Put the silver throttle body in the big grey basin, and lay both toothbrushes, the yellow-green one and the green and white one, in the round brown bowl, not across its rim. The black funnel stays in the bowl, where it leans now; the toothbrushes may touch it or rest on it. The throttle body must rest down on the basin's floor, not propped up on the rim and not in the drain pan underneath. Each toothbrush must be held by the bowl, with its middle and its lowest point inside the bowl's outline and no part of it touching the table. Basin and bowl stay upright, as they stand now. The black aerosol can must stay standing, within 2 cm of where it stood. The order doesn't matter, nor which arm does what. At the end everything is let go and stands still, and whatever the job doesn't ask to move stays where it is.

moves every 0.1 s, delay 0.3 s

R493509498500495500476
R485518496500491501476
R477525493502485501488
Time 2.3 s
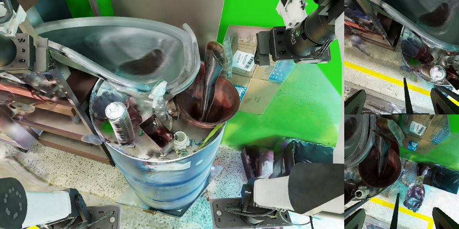C557 R557589345497589546600499508092 L418589341497587549600500505092

R471525491504481502500
R474518491504483502500
R473519492504482502500
R471522493504481503500
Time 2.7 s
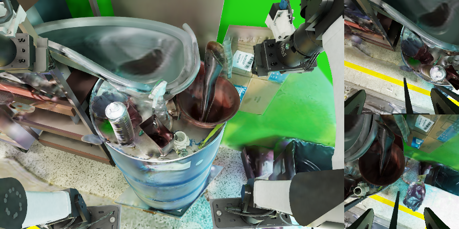C557 R553598344493590543599500516069 L418589341497587549600500505092

R472522492503482503500
R471523492504481503500
R470524492505480503500
R472522491504481503500
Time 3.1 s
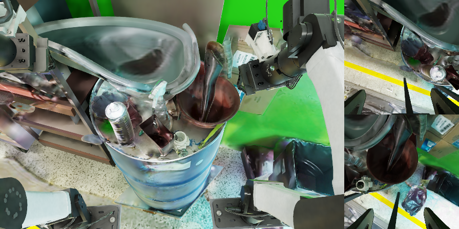C557 R546607341485589542595501532069 L418589341497587549600500505092

R471523491503481503500
R470524491504480503500
R472523491503482503500
R472523490504481503500
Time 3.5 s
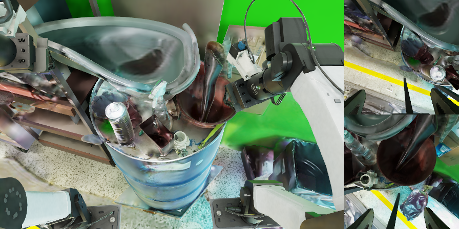C557 R538617338476588540588502548069 L418589341497587549600500505092

R470524491504481504500
R472522490503482504500
R472523490503481504500
R471525490504480504500
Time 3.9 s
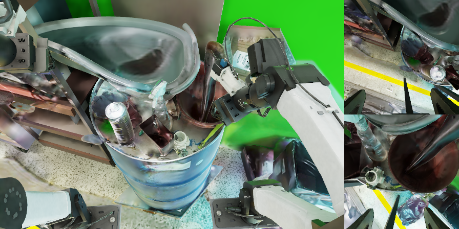C557 R531627336468587537578502563069 L418589341497587549600500505092

R472524489503481504500
R474523489502482503500
R476520491502484503500
R479518491502486503500
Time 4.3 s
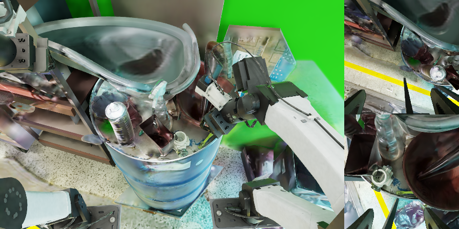C557 R523637334460586532565502576069 L418589341497587549600500505092

R482515492501488503500
R486508494501491503500
R488506495501492503500
R488505496502492503500
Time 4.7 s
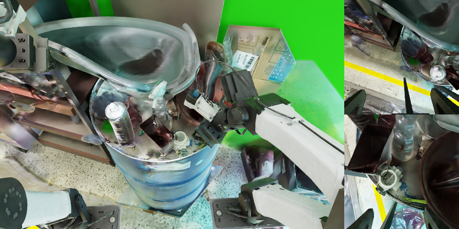C557 R517645331454585528554502584069 L418589341497587549600500505092

R488506496501492503500
R489505495501493503500
R489504496501493503500
R489504496501493503500
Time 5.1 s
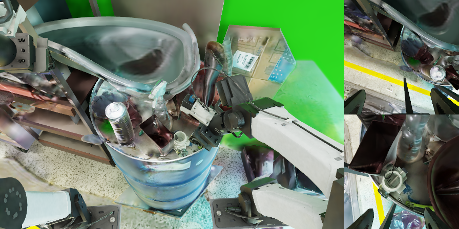C557 R515648330452584525548501588069 L418589341497587549600500505092

R489505496501493502500
R491502496500495502500
R493500497500496502500
R494498499501497502500
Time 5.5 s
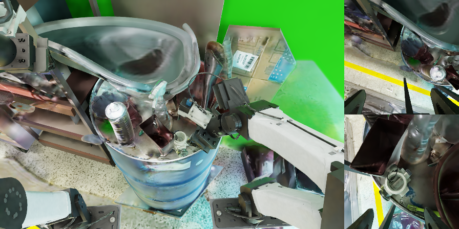C557 R513650330450584523544501590069 L418589341497587549600500505092

R494498499501497503500
R494498499501497503500
R495498498501497502500
R496498498500497502500
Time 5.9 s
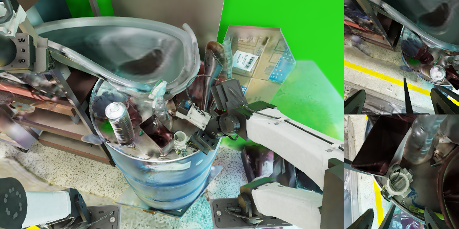C557 R512651329450584522543501590069 L418589341497587549600500505092

R497498499
R498499500
hold
hold
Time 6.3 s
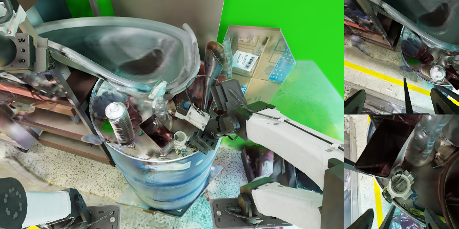C557 R511651329448583522541502591069 L418589341497587549600500505092

hold
hold
hold
R500498501
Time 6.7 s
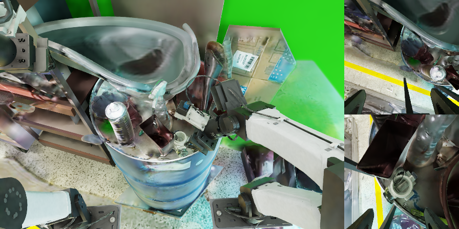C557 R511651328447582521540502592069 L418589341497587549600500505092

R500499501
R500498501
R500498501
R500498501
R500498501
R500498501
hold
R500499501
R500499501
hold
R494508505
R488516509501500499500
R490519505
R494524499496502497500
R495523500497502497500
R496526497496502497500
R499525495496502496500
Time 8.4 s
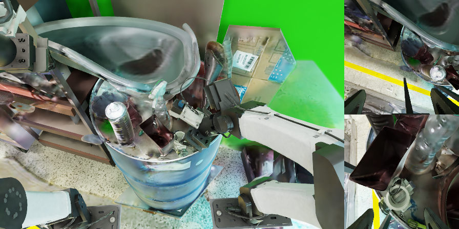C557 R506652332446581523538499592069 L418589341497587549600500505092

R500522494496502496500
R501520495496502497500
R501520495496502497500
R501520495496502497500
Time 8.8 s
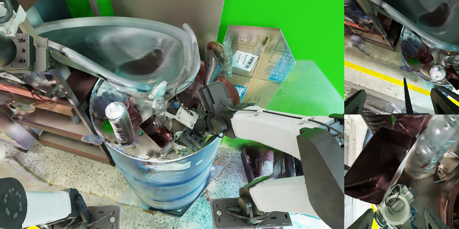C557 R503656334446581523538499592069 L418589341497587549600500505092

R502517494497502497500
R503517494497502497500
R502517494497502497500
R503516493497501496500
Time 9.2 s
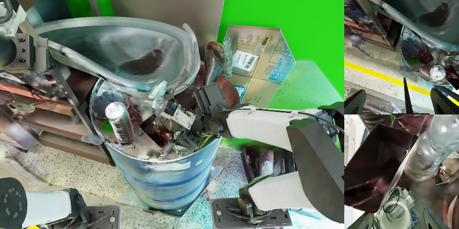C557 R502659335446581523538499592069 L418589341497587549600500505092

R504515493496501496500
R506513493497502496500
R506513494497502497500
R506513494497502496500
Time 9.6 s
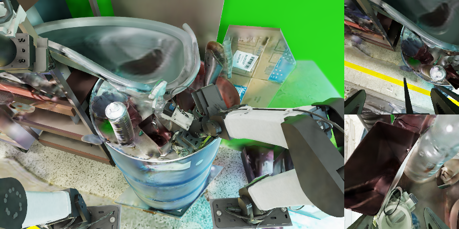C557 R501660335446581524538499592069 L418589341497587549600500505092

R506513494497502496500
R506512494497501497500
R506510495498501497500
R506508496499501497500
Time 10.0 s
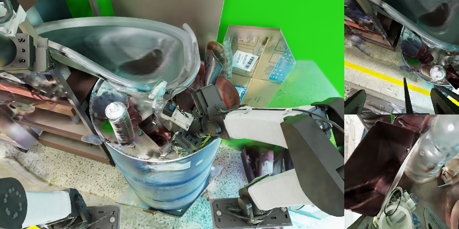C557 R501660335446581523539500592069 L418589341497587549600500505092

R506508496498501497500
R506508496498501497460
R506508497498501497460
R510509496498502495460
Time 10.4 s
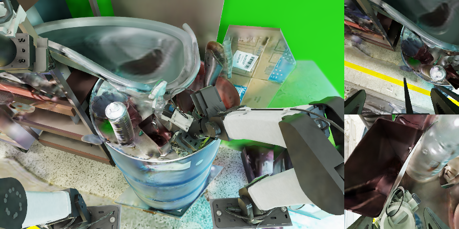C557 R500661334446581523539500592069 L418589341497587549600500505092

R513515494496502493470
R513515494496503493480
R513515495497503493500
R513515496497503492500
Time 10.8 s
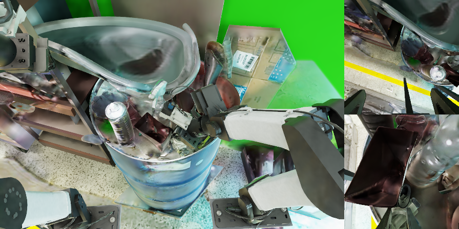C557 R498658335442578523537500593011 L418589341497587549600500505092

R513515496497503492500
R513515496497503492500
R513515496497503492500
R513515496497503492500
R513515496497503492500
R513515496497503492500
R513515496497503492500
R513515496497503492500
R513515496497503492500
R513515496497503492500
R516503494497503492500
R520491491497503492500
R525477487499506494500
R525463489503508498500
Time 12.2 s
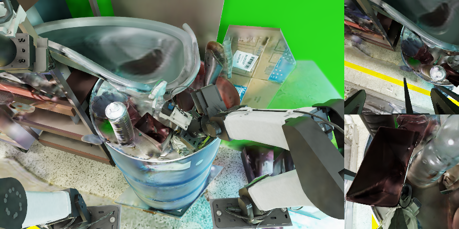C557 R499658334442578523537501593000 L418589341497587549600500505092

R517463496508514502500
R509470499509520504500
R505487496506525504540
R503498494503527504540
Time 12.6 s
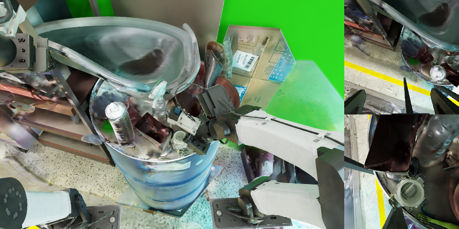C557 R507654327451584521543502590000 L418589341497587549600500505092

R503501497503529505540
R503501500504531505534
R503502502504532506524
R504502504505532507508
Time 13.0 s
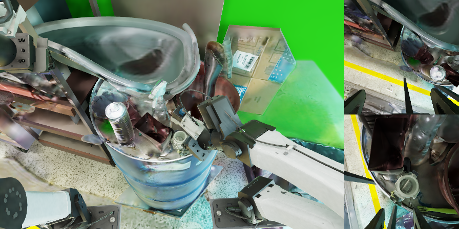C557 R508651324455581537559496581044 L418589341497587549600500505092

R506499506504526506500
R506498506505524506500
R503497505505521506500
R502500502505520505500
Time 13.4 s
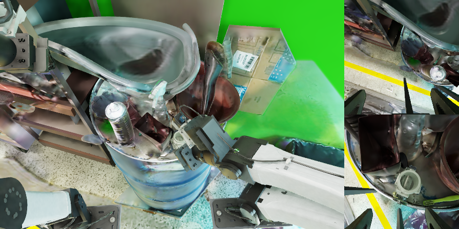C557 R507654321464579550577495564072 L418589341497587549600500505092

R502500503505521506500
R502499503506521506500
R502496505505516506500
R502493506504512506500
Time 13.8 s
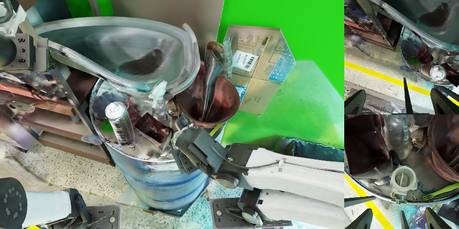C557 R507656321472577558587494549072 L418589341497587549600500505092

R501492506503507505500
R499493504503504504500
R498494503502502503500
R498494502502501502500
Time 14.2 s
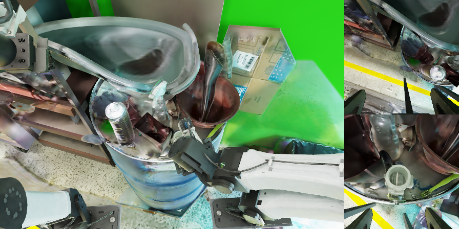C557 R508657321479574564593495537072 L418589341497587549600500505092

R498495502
R497495501
R498496501
R498496501
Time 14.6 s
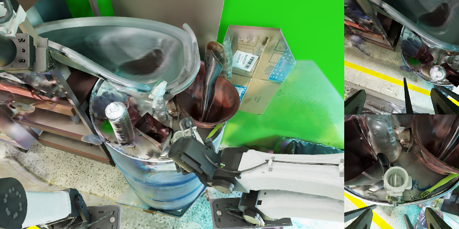C557 R509657321480573565594495535072 L418589341497587549600500505092

R498497501
R498498501
R498498501
R498498501
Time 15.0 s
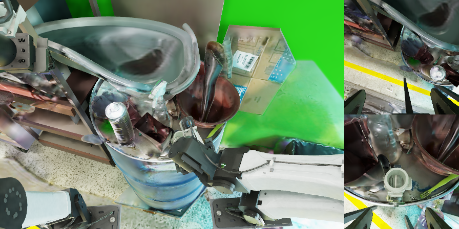C557 R508656321479573566594496535072 L418589341497587549600500505092

R498498501
R498498501
R498498501
R499498501
R499498501
R499499500
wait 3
R496508509499500500500
R494516516498499500500
R498518512497498498500
R501523507495496496500
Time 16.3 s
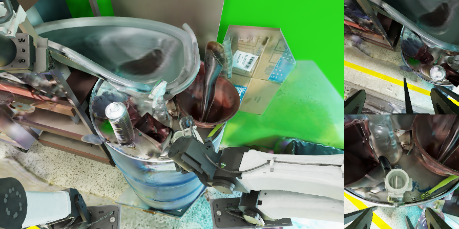C557 R507655322478572566594497535073 L418589341497587549600500505092

R499520506495496497500
R501524505494496496500
R502520502495496497500
R501516501496496498500
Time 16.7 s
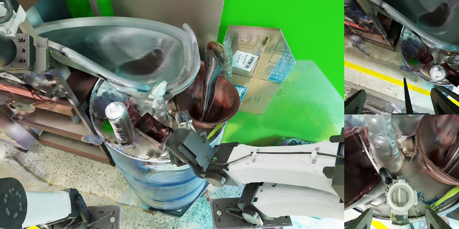C557 R504658328477571567594499534073 L418589341497587549600500505092

R502515500496497498500
R503516500496497498500
R502515500496497498500
R503513498496498498500
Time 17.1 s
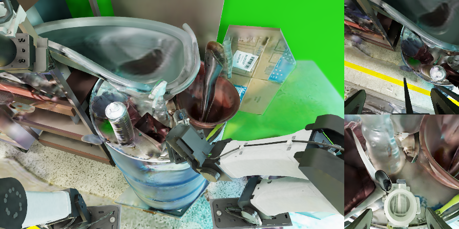C557 R503662331477572565593498536073 L418589341497587549600500505092

R503513498496498498500
R502511500497498499500
R502509499497498499500
R502508497497498499500
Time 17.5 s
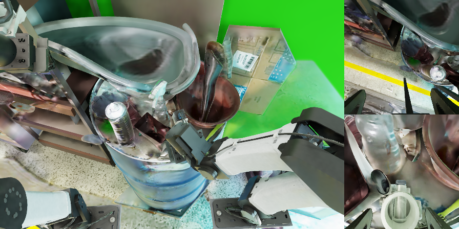C557 R503664332477573564593497537073 L418589341497587549600500505092

R502506497497499500500
R502506497497499500500
R502505497
R502505498
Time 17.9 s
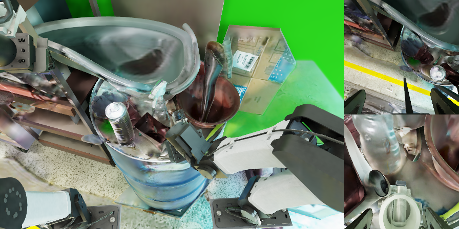C557 R503665333477574563593497537073 L418589341497587549600501505092

R502505498
R502504497
R502503498
R502502498
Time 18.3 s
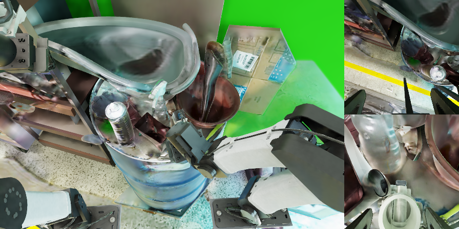C557 R503666333476575562593498538073 L418589341497587549600501505092

R502502498
R502502499
R502502499
R502502498
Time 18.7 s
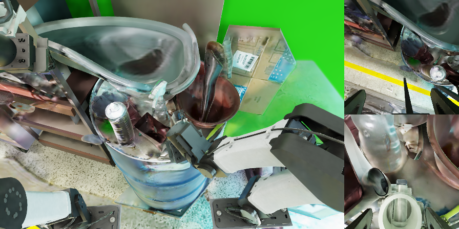C557 R503666332476575561592498538073 L418589341497587549600501505092

R502502499
R502501499
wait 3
R501500500500500500460
R500500500500500500460
R500500500500500500460
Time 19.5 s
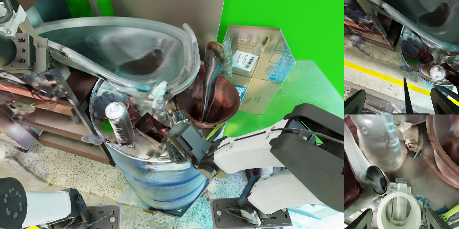C557 R503667332476575561592498538073 L418589341497587549600501505092

R500500500500500500460
R500500500500500500460
hold
hold
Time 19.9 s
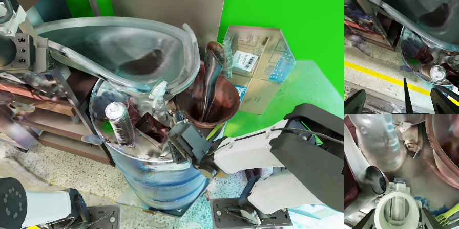C557 R504667332476575561592498538060 L418589341497587549600501505092

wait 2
R501493499
R502486499
R503480499
R500475502
R498472504502500503490
R496468506503500504490
